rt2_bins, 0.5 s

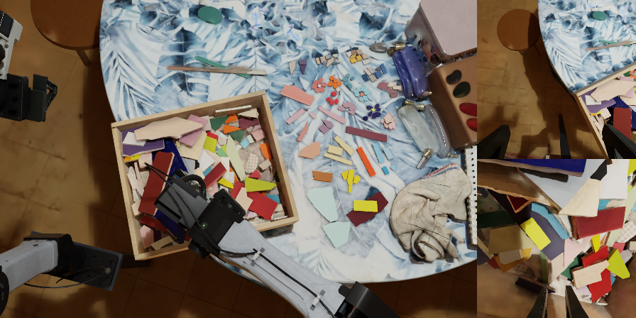R 170 22 98, 23 6 -97, 82 -55 16, 19. L 274 360 327, 51 1 -86, 2 -100 0, 92. Camera 91 -43 984, 22 5 -97, 24 -97 0

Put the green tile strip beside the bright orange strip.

0 128 128 128 128 128 128 203 128 128 128 128 128 128 0
